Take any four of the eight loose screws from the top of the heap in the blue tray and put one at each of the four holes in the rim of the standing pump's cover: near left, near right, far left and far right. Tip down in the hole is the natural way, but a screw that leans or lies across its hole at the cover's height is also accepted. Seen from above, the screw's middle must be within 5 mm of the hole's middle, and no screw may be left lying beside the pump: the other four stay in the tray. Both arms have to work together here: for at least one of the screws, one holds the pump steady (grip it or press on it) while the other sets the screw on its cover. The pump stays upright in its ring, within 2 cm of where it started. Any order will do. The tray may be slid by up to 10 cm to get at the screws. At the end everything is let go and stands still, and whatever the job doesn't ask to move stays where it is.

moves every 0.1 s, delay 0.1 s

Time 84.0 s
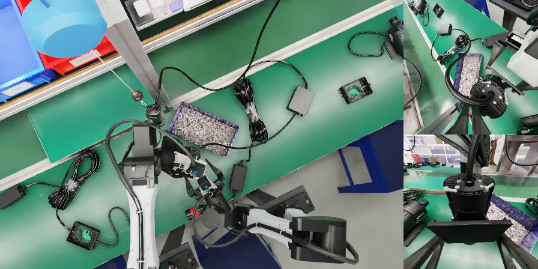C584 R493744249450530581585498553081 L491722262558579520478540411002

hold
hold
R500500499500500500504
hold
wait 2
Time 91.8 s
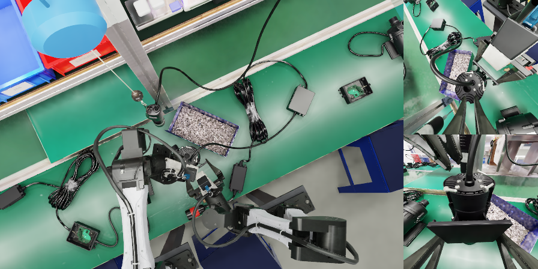C584 R493744249450530581585498553081 L484721254557581512484526405012

L498492482494498501500
L508498490493498500500
L515501494492497500500
L517505497493497500500
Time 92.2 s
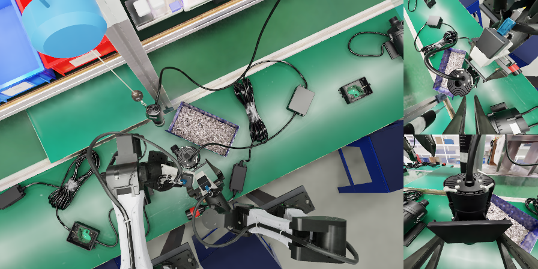C584 R493744249450530581585498553081 L483720249556582509487519403012

L517508499493498499500
L510507499495498499500
L505505501497499500500
L503504501
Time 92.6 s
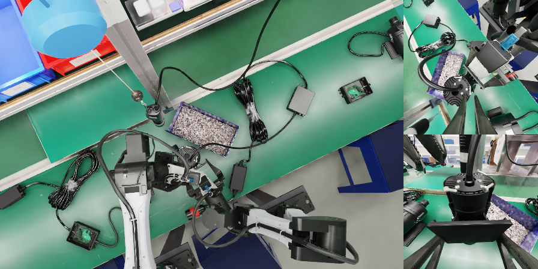C584 R493744249450530581585498553081 L487721248556582505489514402012

L503503501
L503503501
L503503501
L503503501
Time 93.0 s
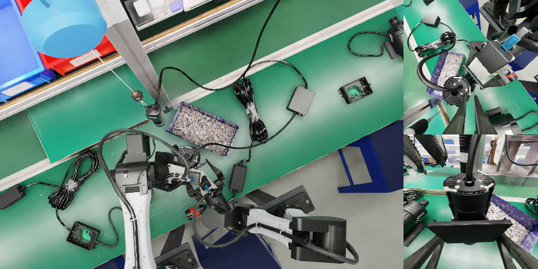C584 R493744249450530581585498553081 L487721248556583505489513401012

L501502502
L500502502
L500502502
L500501502
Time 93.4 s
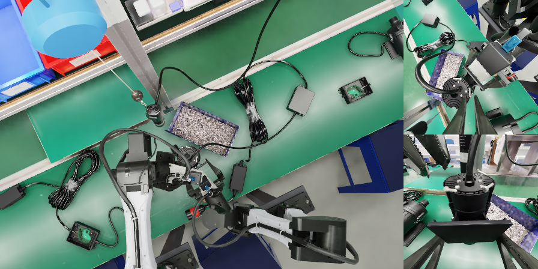C584 R493744249450530581585498553081 L487721248556583504489512401012

L500499502
L500498501
L500498501
hold
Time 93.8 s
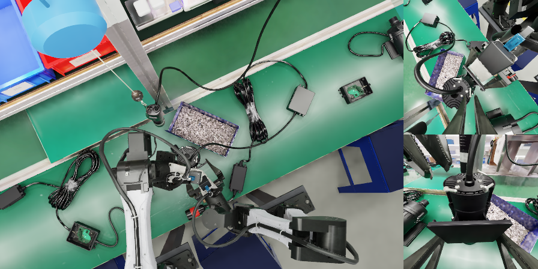C584 R493744249450530581585498553081 L487722248556583504489512401012

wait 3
L501503501
L502507501
L503509500
L503512498
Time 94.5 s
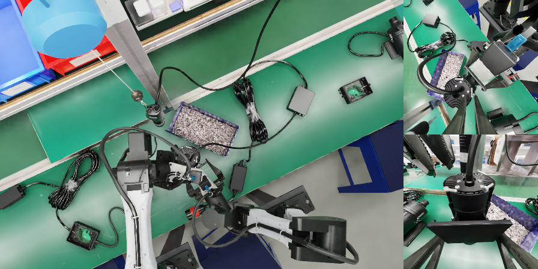C584 R493744249450530581585498553081 L488722249556583505489514402012

L502512496497499499500
L501510496
L501507496
L501506496
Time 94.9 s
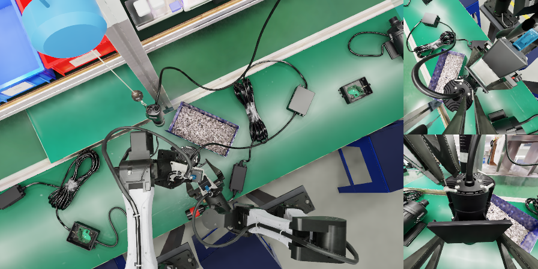C584 R493744249450530581585498553081 L488723250556583505489514402012

L501505496
L501505496
L501505496
L501503497
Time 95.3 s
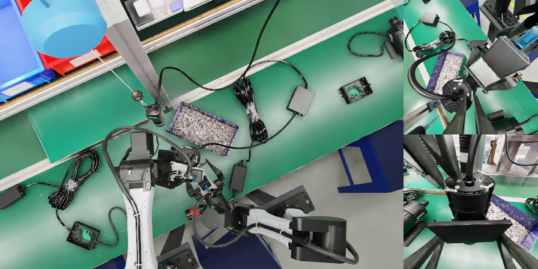C584 R493744249450530581585498553081 L488724249556583504489513401012

L501500498
hold
hold
hold
